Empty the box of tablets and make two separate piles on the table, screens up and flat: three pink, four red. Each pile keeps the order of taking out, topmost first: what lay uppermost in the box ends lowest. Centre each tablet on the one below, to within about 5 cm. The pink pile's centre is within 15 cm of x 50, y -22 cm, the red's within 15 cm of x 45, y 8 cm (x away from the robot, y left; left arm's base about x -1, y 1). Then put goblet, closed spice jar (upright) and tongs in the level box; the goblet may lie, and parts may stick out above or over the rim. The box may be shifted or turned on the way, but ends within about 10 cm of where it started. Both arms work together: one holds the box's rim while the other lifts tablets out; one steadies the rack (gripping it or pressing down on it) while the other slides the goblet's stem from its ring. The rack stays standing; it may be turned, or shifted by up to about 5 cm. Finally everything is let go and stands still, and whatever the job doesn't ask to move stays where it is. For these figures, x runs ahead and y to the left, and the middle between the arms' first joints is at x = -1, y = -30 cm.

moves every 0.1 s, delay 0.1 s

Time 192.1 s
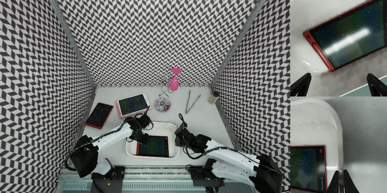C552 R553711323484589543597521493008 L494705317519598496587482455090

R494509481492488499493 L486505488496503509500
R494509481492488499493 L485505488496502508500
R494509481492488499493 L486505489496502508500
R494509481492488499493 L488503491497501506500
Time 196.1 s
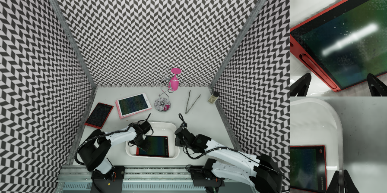C552 R553711323483589543597521493008 L492724315511599493587487452091

R494509481492488499493
R494509481492488499493
R494509481492488499493
R494509481492488499493
R494509481492488499493 L501500500
R494509481492488499493
R494509481492488499493 L503500500
R494509481492488499493 L505500500
R494509481492488499493 L507500500
R494509482492488499493 L508499501
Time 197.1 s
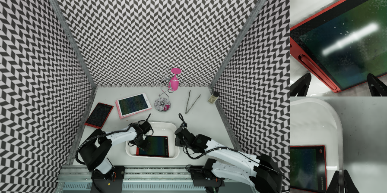C552 R553711323483589543597521493008 L491724315511599492587487452091

R494509481492488499493 L511498501
R494509481492488499493 L512498501
R494509481492488499493 L514497501
R494509481492488499493 L515497501
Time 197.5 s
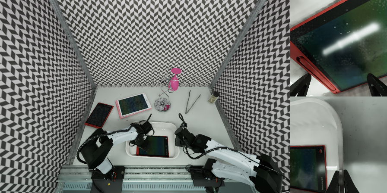C552 R553711323483589543597521493008 L492725315509599493587488452091

R494509481492488499493 L518497501
R494509481492488499493 L520497500
R494509481492488499493 L520497502
R494509481492488499493 L519497504
